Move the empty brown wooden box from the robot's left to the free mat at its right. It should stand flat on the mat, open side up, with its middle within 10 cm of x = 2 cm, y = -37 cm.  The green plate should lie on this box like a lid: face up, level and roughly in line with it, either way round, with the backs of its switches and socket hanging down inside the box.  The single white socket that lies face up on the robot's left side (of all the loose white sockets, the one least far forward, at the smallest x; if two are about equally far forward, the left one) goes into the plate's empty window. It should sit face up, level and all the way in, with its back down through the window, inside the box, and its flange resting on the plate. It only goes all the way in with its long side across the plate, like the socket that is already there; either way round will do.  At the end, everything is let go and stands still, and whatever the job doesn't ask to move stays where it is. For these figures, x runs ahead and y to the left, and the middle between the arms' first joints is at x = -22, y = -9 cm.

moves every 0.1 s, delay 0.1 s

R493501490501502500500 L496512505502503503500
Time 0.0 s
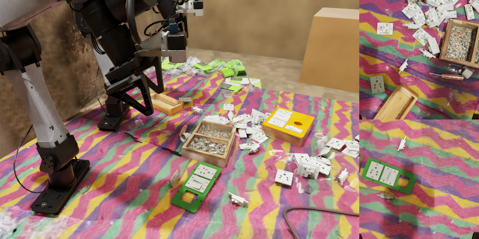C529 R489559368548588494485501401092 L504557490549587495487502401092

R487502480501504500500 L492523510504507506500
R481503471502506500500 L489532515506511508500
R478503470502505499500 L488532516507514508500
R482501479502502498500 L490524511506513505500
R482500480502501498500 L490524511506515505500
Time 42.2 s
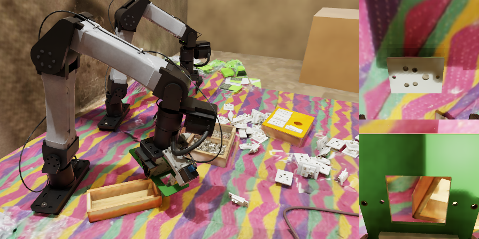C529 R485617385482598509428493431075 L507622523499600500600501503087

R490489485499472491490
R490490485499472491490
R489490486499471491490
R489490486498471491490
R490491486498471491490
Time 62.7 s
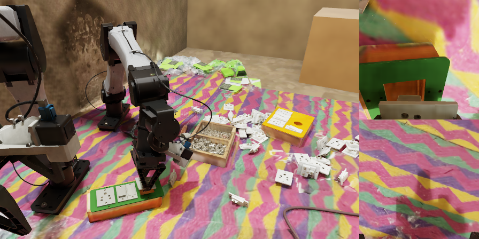C529 R456572314548588495493498400089 L479620377488597477532482407055

L500505510
L501504510
L501502509
L501500509
L502499508
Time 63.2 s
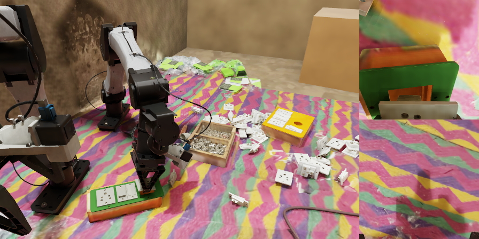C529 R456572314548588495493498400089 L478622378487597478532483407055

L502499508
L502499508
L502499506
L501499504
L501498502
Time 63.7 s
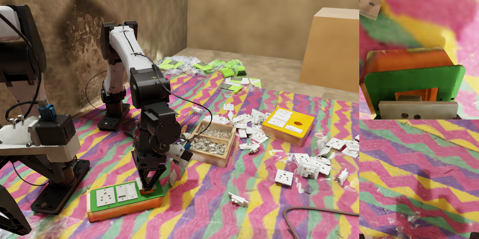C529 R456572314548588495493498400089 L478622379487597478533483407055

L501498501
hold
hold
hold
hold
L500498500
L500498499
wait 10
L501500501
L502500502
L503500503
L504501505
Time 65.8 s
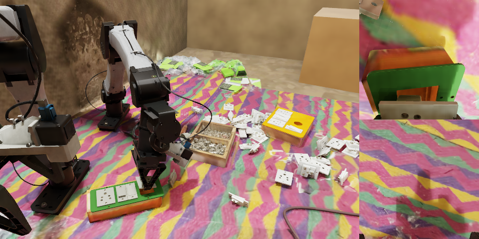C529 R456572314548588495493498400089 L478622379487597478532483407055

L504503505
L503505505
L501506503
L501506503501499500490
L502506502
